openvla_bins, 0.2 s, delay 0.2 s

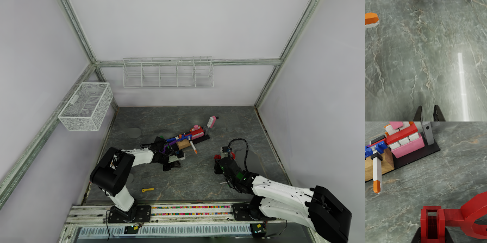R 201 223 840, -20 -20 96, 97 6 22, 20. L -24 256 865, 72 44 53, 6 73 -68, 13. Camera 871, 1 -64 -77

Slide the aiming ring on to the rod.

112 130 128 146 123 118 20 128 128 128 128 129 128 35
